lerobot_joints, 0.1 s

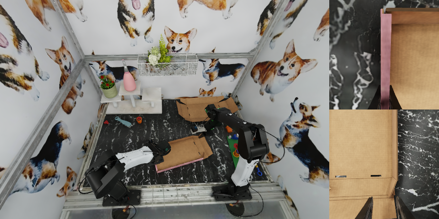R joints 9 107 79 -59 -25 -95, 335 -175 83, -4 42 -91, 97 24 7, 33. L joints -49 88 45 -39 -12 -62, 196 130 27, 25 5 -97, 23 -97 1, 8. Camera -121 78 895, 65 -3 -76, -4 -100 0
{"right_j1.pos": 9.2, "right_j2.pos": 107.2, "right_j3.pos": 79.1, "right_j4.pos": -59.4, "right_j5.pos": -24.9, "right_j6.pos": -94.7, "right_grip.pos": 36, "left_j1.pos": -49.0, "left_j2.pos": 87.8, "left_j3.pos": 44.7, "left_j4.pos": -39.4, "left_j5.pos": -12.0, "left_j6.pos": -62.4, "left_grip.pos": 9}

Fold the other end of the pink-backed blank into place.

{"right_j1.pos": 9.9, "right_j2.pos": 119.5, "right_j3.pos": 94.6, "right_j4.pos": -66.7, "right_j5.pos": -24.8, "right_j6.pos": -93.4, "right_grip.pos": 36, "left_j1.pos": -49.1, "left_j2.pos": 88.2, "left_j3.pos": 44.3, "left_j4.pos": -40.3, "left_j5.pos": -11.5, "left_j6.pos": -62.0, "left_grip.pos": 0}
